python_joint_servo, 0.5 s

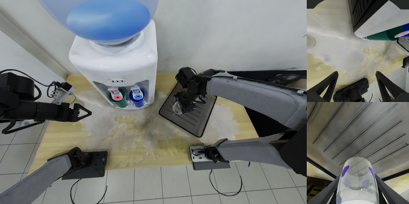R joints 25 92 59 -55 -1 99, 244 -185 65, 1 4 -100, -96 -28 -2, 67. L joints 18 65 53 -72 27 25, 197 299 149, 22 -40 -89, -17 -92 36, 91. Camera 48 -3 563, 42 -5 -91, -5 -100 3
right.servo_j([0.437, 1.603, 1.038, -0.966, -0.014, 1.730])
right.gripper.move(0.067)
left.servo_j([0.319, 1.136, 0.930, -1.260, 0.474, 0.432])
left.gripper.move(0.091)

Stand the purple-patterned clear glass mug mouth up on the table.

right.servo_j([0.523, 1.310, 0.968, -0.843, -0.197, 1.649])
right.gripper.move(0.045)
left.servo_j([0.182, 0.873, 0.771, -1.201, 0.750, 0.368])
left.gripper.move(0.092)
